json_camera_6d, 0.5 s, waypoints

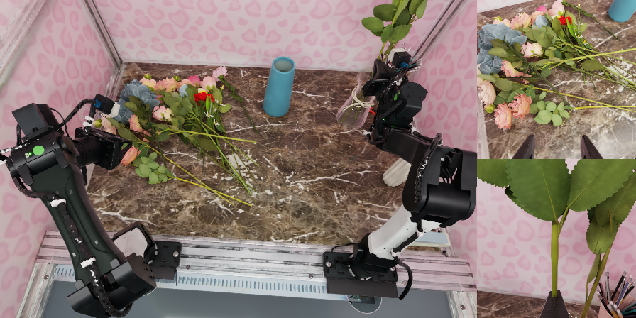R 397 -272 818, -6 -92 38, 100 -7 -1, 0. L -283 -41 688, 29 -24 93, 92 35 -20, 41. Camera 871, 0 -46 -89
{"right": {"position": [0.397, -0.272, 0.818], "rotation": [-0.036, -0.376, -0.926, 0.998, -0.068, -0.011], "gripper": 0.000}, "left": {"position": [-0.283, -0.041, 0.688], "rotation": [0.278, -0.907, -0.316, 0.916, 0.349, -0.196], "gripper": 0.041}}

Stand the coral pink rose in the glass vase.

{"right": {"position": [0.394, -0.268, 0.823], "rotation": [-0.056, -0.359, -0.932, 0.997, -0.077, -0.030], "gripper": 0.000}, "left": {"position": [-0.283, -0.041, 0.687], "rotation": [0.278, -0.907, -0.317, 0.916, 0.349, -0.196], "gripper": 0.040}}
